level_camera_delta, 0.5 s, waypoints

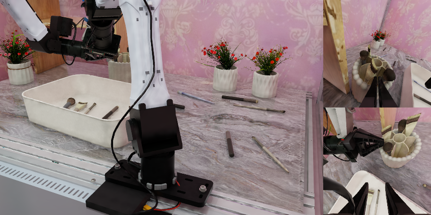R -187 226 952, -17 69 70, 97 23 0, 36. L -182 246 1074, 99 16 2, 6 -30 -95, 4. Camera 378, 0 39 92, 100 0 0

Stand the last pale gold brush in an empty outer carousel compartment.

R434604440462509476499 L498515498495500504501
